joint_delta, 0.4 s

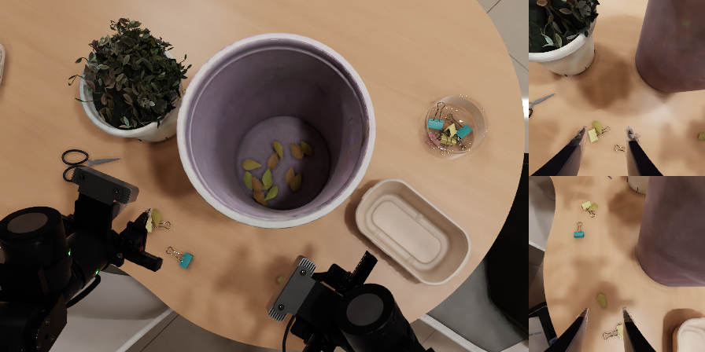R joints 35 106 93 -36 -16 -18, 391 13 174, 33 57 -75, 85 -52 -2, 31. L joints -3 106 98 -45 13 15, 486 255 192, 56 -24 -79, -35 -94 3, 35. Camera 452 13 857, 13 9 -99, 4 -100 -8

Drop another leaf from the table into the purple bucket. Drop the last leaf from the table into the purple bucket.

R513552490498495442499 L513533437553476504499
